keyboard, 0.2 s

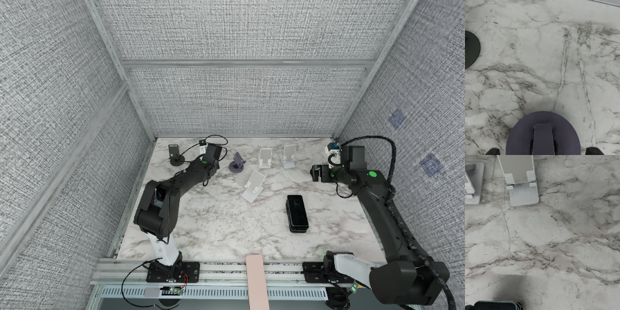R 370 651 450, -2 76 65, 100 0 3, 98. L -136 754 582, -22 67 71, 96 0 29, 56. Camera 876, -1 77 64, 100 1 0

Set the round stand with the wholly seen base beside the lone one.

L> a33 r5 w37 i1 e3 x40
